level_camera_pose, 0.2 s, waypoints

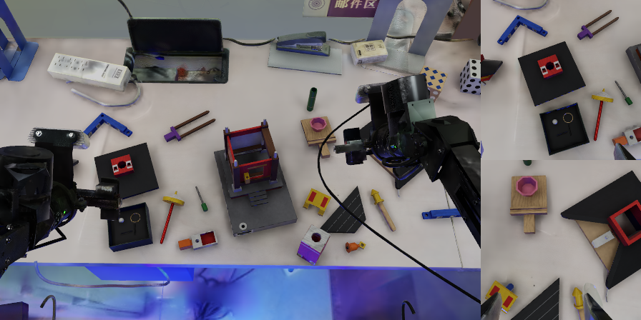R 222 687 410, -7 86 50, 99 1 13, 55. L -252 617 299, 6 75 66, 100 0 -9, 88. Camera 862, -1 88 48, 100 1 0
R556672352493586550599501513055 L437654325506575566600500491088

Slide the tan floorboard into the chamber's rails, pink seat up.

R552679358493588548599500513050
